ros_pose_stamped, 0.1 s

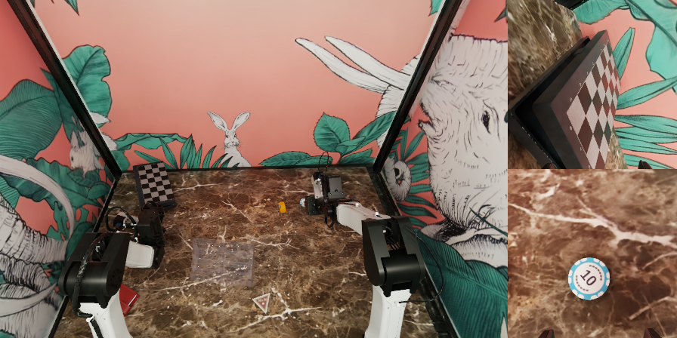R 508 -242 63, 64 15 -75, 13 -99 -8, 55. L 482 358 93, 88 40 -26, 39 -31 87, 48. Camera -91 -18 893, 69 0 -73, -2 -100 -2
right_pose: {position: {x: 0.5079, y: -0.2418, z: 0.0628}, orientation: {x: -0.935, y: -0.047, z: -0.345, w: 0.062}}
right_gripper: {position: 0.0547}
left_pose: {position: {x: 0.4816, y: 0.3580, z: 0.0934}, orientation: {x: 0.571, y: 0.551, z: 0.573, w: 0.205}}
left_gripper: {position: 0.0480}

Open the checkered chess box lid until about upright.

right_pose: {position: {x: 0.5078, y: -0.2419, z: 0.0627}, orientation: {x: -0.935, y: -0.047, z: -0.345, w: 0.062}}
right_gripper: {position: 0.0542}
left_pose: {position: {x: 0.4822, y: 0.3644, z: 0.0731}, orientation: {x: 0.544, y: 0.586, z: 0.548, w: 0.245}}
left_gripper: {position: 0.0479}
